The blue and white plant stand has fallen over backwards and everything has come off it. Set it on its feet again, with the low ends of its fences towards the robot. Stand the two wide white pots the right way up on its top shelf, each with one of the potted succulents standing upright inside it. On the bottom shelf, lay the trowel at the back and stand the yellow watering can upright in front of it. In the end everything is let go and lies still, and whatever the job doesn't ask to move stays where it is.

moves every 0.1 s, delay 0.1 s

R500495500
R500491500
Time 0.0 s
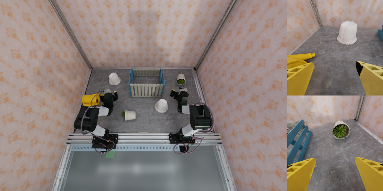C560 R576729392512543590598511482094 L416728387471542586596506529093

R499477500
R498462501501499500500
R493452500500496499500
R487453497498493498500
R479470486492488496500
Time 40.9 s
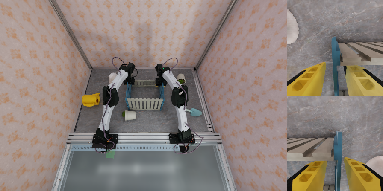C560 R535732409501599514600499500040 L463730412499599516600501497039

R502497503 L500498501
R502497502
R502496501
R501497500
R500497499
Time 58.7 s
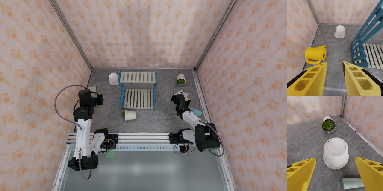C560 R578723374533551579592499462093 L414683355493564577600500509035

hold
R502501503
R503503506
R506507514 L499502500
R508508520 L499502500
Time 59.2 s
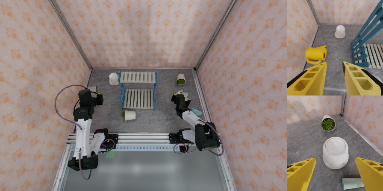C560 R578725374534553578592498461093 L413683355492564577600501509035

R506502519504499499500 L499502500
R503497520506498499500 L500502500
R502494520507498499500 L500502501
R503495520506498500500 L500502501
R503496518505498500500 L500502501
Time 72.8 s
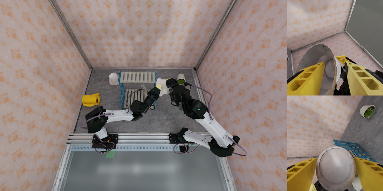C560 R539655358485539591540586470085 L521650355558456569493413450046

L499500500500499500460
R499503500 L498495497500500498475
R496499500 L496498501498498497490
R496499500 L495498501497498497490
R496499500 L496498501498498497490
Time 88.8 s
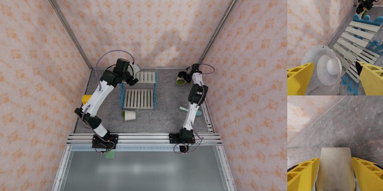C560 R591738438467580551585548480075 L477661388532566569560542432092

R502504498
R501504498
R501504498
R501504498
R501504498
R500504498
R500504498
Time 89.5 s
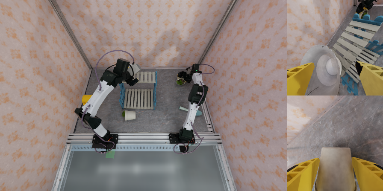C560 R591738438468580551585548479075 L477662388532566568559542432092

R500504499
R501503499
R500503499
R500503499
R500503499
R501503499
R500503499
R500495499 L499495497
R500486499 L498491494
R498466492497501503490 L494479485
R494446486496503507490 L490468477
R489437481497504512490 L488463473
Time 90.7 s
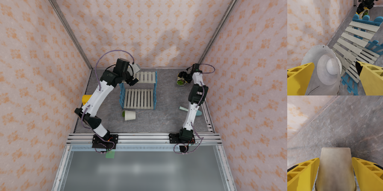C560 R592737436470583547585546475075 L476659387532565569560543432092

R484433477499506515490 L487469471
R482430473499507517490 L487479472496500502500
R484441480502505515490 L490492478494500503500
R482447479501505517490 L496495479494503502500
R479455474499506520490 L503496479495506501500
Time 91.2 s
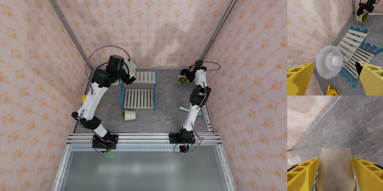C560 R589721428466583544579550466075 L474645380535561571560544433092

R477458471497507521490 L507495478495509501500
R474451470498508522490 L514496479496512500500
R472445471500509522490 L520498480497516499500
R472447473501508522490 L524504483497517499500
R470448473501508522490 L528505484498519498500
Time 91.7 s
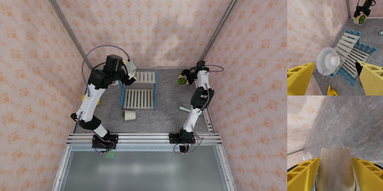C560 R584713416458581542566558453075 L476641374542560569555544429092

R469451473500509523490 L531504486499521497500
R471456475500508522490 L530501488500520496500
R468455475500508523490 L533497489502521495500
R466453475500508524490 L536497489503522494500
R467456478501507522490 L535499490503520494500
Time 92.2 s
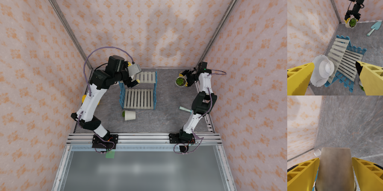C560 R577703405451576543548565441075 L484642371555558559542542419092

R465455478502507523490 L536501490504521494500
R461455478502507524490 L536499490505522493500
R462457481502505522490 L533496490505520493500
R461454482503505523490 L534495490506521492500
R461454482503506523490 L536496489506522492500
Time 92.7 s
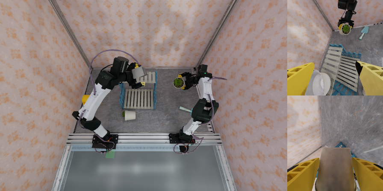C560 R569694394445570545528567431075 L495644369569554548527543414092

R463458482502505522490 L534499490505521493500
R462456481502505523490 L535500491505521493500
R461455481502505524490 L537504492505522492500
R463458481502504523490 L536509494504520494500
R462455480502503523490 L538514495504521494500
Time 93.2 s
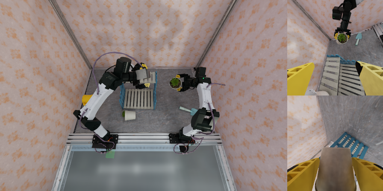C560 R558687385439563549507566425075 L504643366582544537513547413092

R462454479502503524490 L540514496504522493500
R464457481502502523490 L538517498503520494500
R466457481502501522490 L537520499503520495500
R469458484503500520490 L533519498503518495500
R472461486504499519490 L530518498503517495500
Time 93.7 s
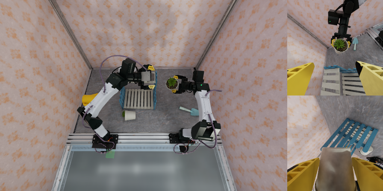C560 R548678377434554552488561422075 L514646365590536523501552415092

R474464487504498517490 L527517497502515496500
R477466490505497515490 L524516498501514497500
R480468492506496514490 L521517498501512498500
R482470492507495512490 L519518498500511499500
R483471492507495511490 L517519498499510500500
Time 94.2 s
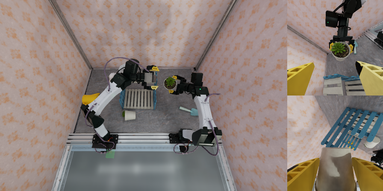C560 R543674373431548553478556420075 L519647365594530514494557418092

R482470492507494511490 L517519499499509500500
R482470491508494511490 L516520499498509500500
R483470491508494511490 L516521499498509500500
R485472492508494509490 L515521499497508501500
R486473494509494508490 L513520499497507502500
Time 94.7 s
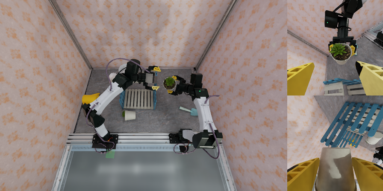C560 R541672371429546554473553420075 L521648364596527510492559420092

R487475496509493507490 L511519499497506502500
R488476496509493507490 L510518499497505502500
R489476497509493506490 L510518500496505502500
R489476497509493506490 L510518500496505502500
R490478497509494506490 L509516500496504502500
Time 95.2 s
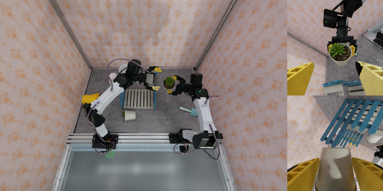C560 R540671370428544554472553420075 L523649364596527508490559420092

R492480497508495505490 L505510499498503501500
R494485498506496503490 L502503498
R497493500503498501490 L499499498
R499499502
R501500502
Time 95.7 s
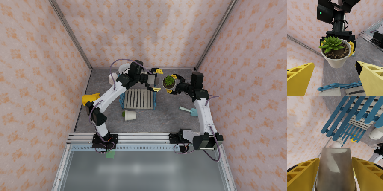C560 R537665369423536553474558423075 L525653364596529504486557419092

R501501502
R501501502 L499498500
R501501502 L499498500
R501501502 L499498500
R501501502 L499498500
R501501502 L499497500
R501501502 L499497500
R501501502 L499497500
R501501502 L502498499
R501502501 L506498498
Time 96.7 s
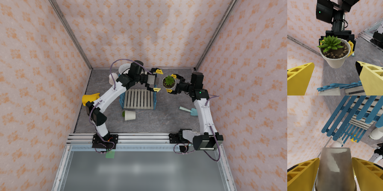C560 R537665369423536553474558423075 L525654364596529504486557419092

R501502501 L514499497499500499500
R501502500 L520500496
L518501500
L519502505498497499500
L518501509499496500500
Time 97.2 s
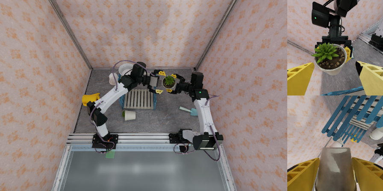C560 R538665370424536553474558423075 L529653360596528500484557420092

L517499508499496499500
L517499506499496500500
L514501505498497500500
L515501505498497500500
L515502505498497501500
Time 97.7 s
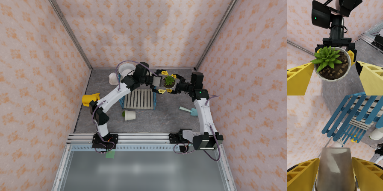C560 R538665370424537553474558423075 L533653361596527502485558420093

L516501504498498500500
L513501502
L510500501
L508499501
L508499500
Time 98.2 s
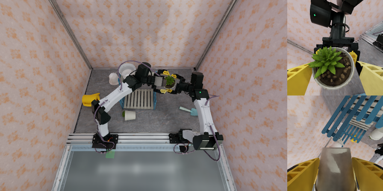C560 R538665370424537553474558423075 L536654362596527503486557419093

L508498501
L508498501
L507498500
L504498499
L502498498
L501498498
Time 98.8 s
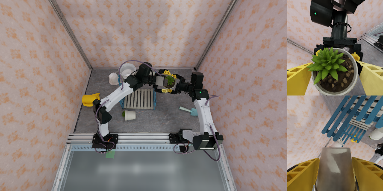C560 R538665370424537553474558423075 L537654362596528504487556418093

L501498498
L500498498
L500498498
L500499498
L500498498
L500499498
L500499498
L500499498
L500499498500501500493
L500499498500501500493
L500499498500501500486
L500498498501501500486
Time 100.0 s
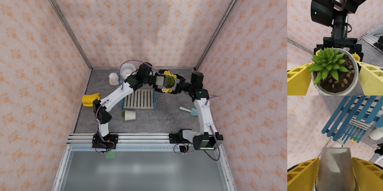C560 R538665370424537553474558423075 L537654362596528504488555417087

L500498499502501500486
L500498499502501499493
L500498499502501499493
L500498499502501500493
L500498499
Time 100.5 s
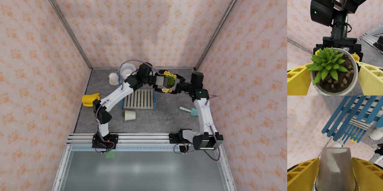C560 R538665370424536553474558423075 L537654362596528504487555417086

L500498499
L500498499
L500498499
L500498499
hold
R500502500
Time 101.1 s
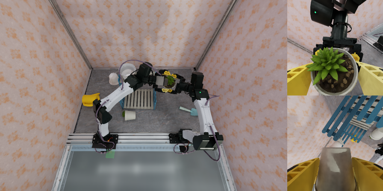C560 R538665370424536554474558423075 L537654362596528504487555418086

R500502500
R500502500
R500502500
R500502500
R500502500
R500502500499500500519
R500502500499500500519
R500502500499500500514
L497501508495495500490
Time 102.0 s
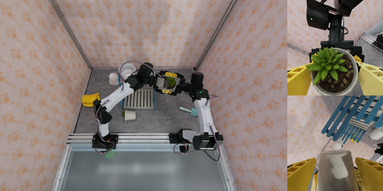C560 R538665369424537553474557422093 L538654360596528501484560422086

L497501508494495500490
L497501508494495500490
R505500500 L497501508495495500490
R509501499 L497501507496496500490
R521503496 L498501506498497500490
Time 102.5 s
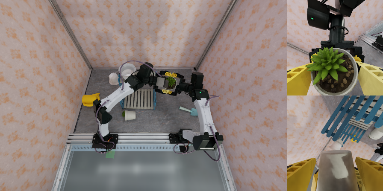C560 R538665369424537553474557422093 L538654360596528501484557420086

R531504493 L499501504
R535513494498501498500 L499501504
R533520496495501496500 L499501504
R520517496495499497500 L499501504
R516523499493501495500 L494497505500496500490
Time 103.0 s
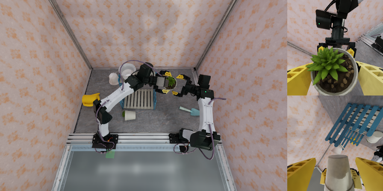C560 R551670369428541556470554421093 L538653360596528501485556418086

R514528501491503494500 L489493507498495500490
R514526503491504493500 L487492506497495500490
R518533505489507491500 L477482506495492499490
R520538505487508490500 L468473505493489499490
R521540504487509489500 L461467503492488499490
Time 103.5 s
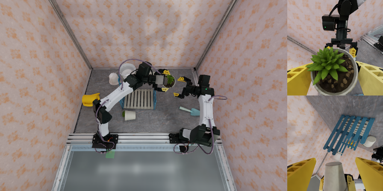C560 R555679370432551553471548417093 L536653364596528507490553415086

R522544502485509489500 L454463501491487498490
R523547499484509488500 L452464500490486498490
R523547497484509488500 L454467500489486499490
R523548495483508488500 L454473502488486499490
R524548493483508487500 L454477503487486499490
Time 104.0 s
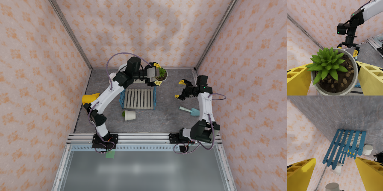C560 R561692372444566550469539413093 L522642369594525521507545411086

R524546491483507487500 L454476504487486498490
R524546488483507487500 L453472503489485497490
R524545486483507487500 L453468502490485496490
R524544484482506487500 L453467501491486495490
R524543482482506486500 L453469502491486495490
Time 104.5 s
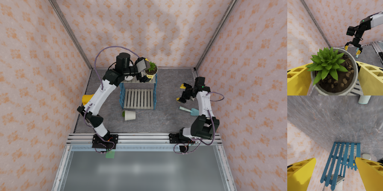C560 R568705371458580542467529410093 L506636376590527535526531409086

R524542480482505486500 L453473504490486495490
R524541478481505486500 L455477504490486495490
R524539476481504486500 L455481505490486496490
R524539474480504486500 L456484506490486496490
R523537471480503486500 L458485506490486496490
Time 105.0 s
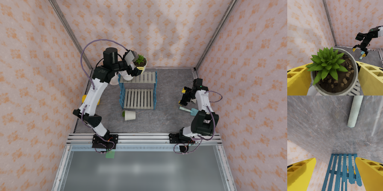C560 R574717368472591530465519408093 L490630384583526549545519413086

R522534470480502486500 L461491508490487497490
R521530470481502487500 L466499509489489498490
R520527471483501488500 L472505510489491499490
R517524472484501490500 L479511511489492499490
R514521474485501491500 L486514510489495500490
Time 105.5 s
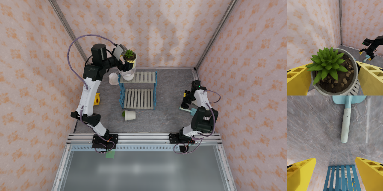C560 R580725363485597517465511407093 L475625389575526560560510421086

R512518475487501492500 L489515509490496500490
R511516476487501493500 L490514508491496501490
R510514476488501494500 L491512505492497501490
R509513478488500495500 L492509504493497501490
R508513478488500496500 L492509504494497500490
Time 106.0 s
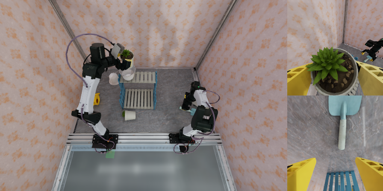C560 R583728360491599511465507407093 L471628393572530563565504424086

R508513477488500496500 L492510504494497500490
R507513477488500496500 L492510504494498501490
R506511478489500496500 L495510503494499501490
R505511478490500497500 L497510502495499501490
R505510479490500497500 L499509500495500501490
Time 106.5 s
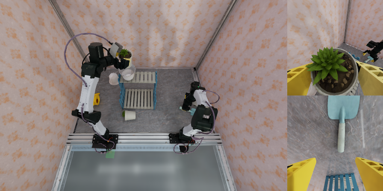C560 R585730359494599509465506407093 L468628395570531564567502426086

R504509480491500498500 L500508499496500501490
R504508481491500498500 L500508499496500501490
R504508481491500498500 L500508499496500501490
R503507483492500498500 L500507499496500501490
R502505488494500499500 L500506499497500501490
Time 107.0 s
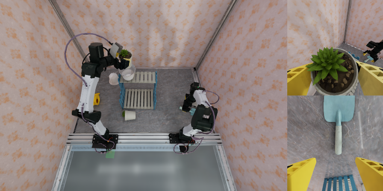C560 R585731357495600504465502406093 L468629395570532564567501426086

R501502493497500499500 L500503500
R501501497
L500498500
L500497500
L500498500
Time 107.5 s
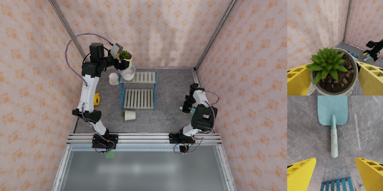C560 R585732354496600500466498406093 L468631395570535563567499426086

hold
hold
hold
R500500501501501500493 L500502500
R500502502501500500493 L500505500
R500506503501500500486 L500511501
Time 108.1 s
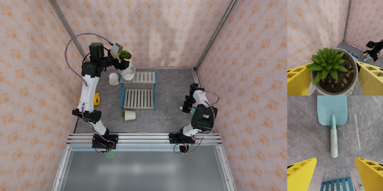C560 R585732354496600499465498406089 L468630395570534563567499426086

R500508504502500499486 L501516501501501500490
R500511506502500499486 L500513498504501499490
R501513509503500498486 L499502493508501498490
R501513511504500498486 L499492490512501497490
R501514512504500498486 L499487490513501497490
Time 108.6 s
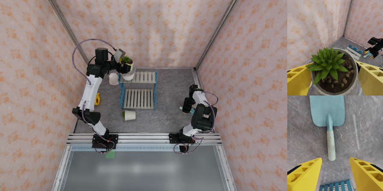C560 R585735352496600497465496406062 L469645397569542559567493426086

R501514512504501498486 L499490492512501497490
R501514512504501498486 L499495494511501497490
R501514512504500498488 L500499495510501498490
R500513512505500498493 L500499495509501498490
R500510512505500499500 L500491494509501498490
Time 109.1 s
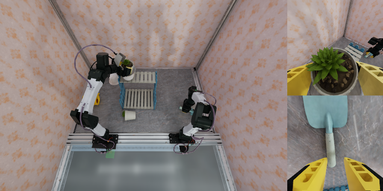C560 R585741352496600497465496406038 L468651396569540560567495426086

R500509512504500499500 L499488493510501498490
R500508512504500499500 L499486492510501498490
R500508511504501499500 L499489492509501498490
R499508510504501499500 L499490493509501498490
R499506510503501499500 L499488493508501498490
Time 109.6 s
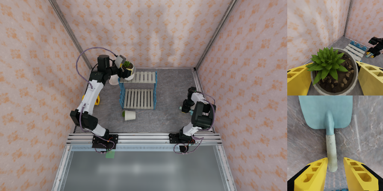C560 R585743352497600498465497406037 L469654397569539561567496426086

R499506510503500499500 L499489493508501498490
R499506510503500499500 L499491492507501498490
R499505510504500499500 L499491492507501498490
R499505509503500499500 L499491492506501498490
R499503509503500499500 L499491493505501499490
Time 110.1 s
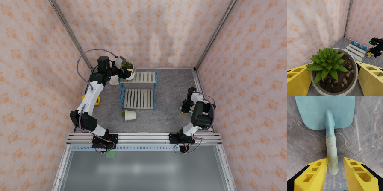C560 R585745352497600498465497406037 L469655397570537562567498426086

R499502510503500499500 L499491492505501499490
R499502510503500499500 L499491492504501499490
R499502510503500499500 L499491492504501499490
R499501509503501499500 L499491493504501499490
R500500507 L500491495504501499490
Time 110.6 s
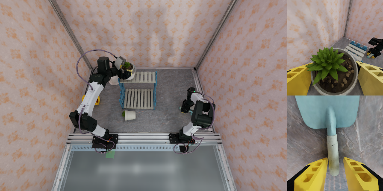C560 R585746353497600499466498406037 L468655396570536562567498426086

R501500504 L500492498503501499490
R501499502 L501495500
L501498500
hold
hold
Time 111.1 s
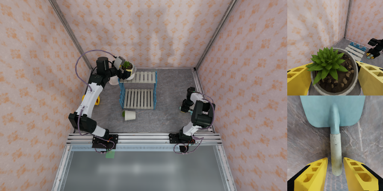C560 R585746355498600501465500406037 L468653395570534563567500426086

hold
hold
hold
R500500500500499500464 L500500500500500500514
R500500500500500500464 L500500501500500500509
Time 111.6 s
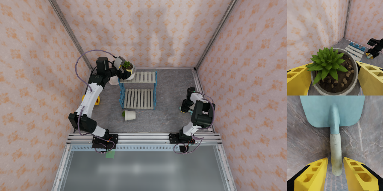C560 R585746355498600501465500406030 L468653395571533563567500425086

R500500500500500500479 L500500501500500500507
R500500500500500500479 L500503500
R500500500500499500479 L500505499
L500506499
L499506499
L499506499
L499505499
L499505499
L500505499
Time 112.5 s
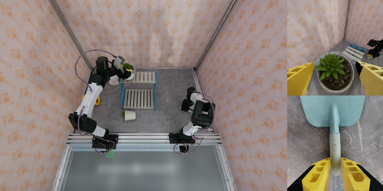C560 R585746355498600501465500406023 L468652395571531563566501425092

L500504499
L500503500
hold
hold
hold
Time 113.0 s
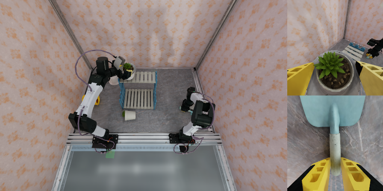C560 R585746355498600501465500406023 L468652395571533563566500425092

R500492500 L498499499
R500483500 L495497497
R495469501500498500490 L491493493
R490457501500497500490 L487488489
R486451499501495500490 L486483487
R479451495500493500490 L486480484503501500500
R473454491499492501490 L487481483502502500500
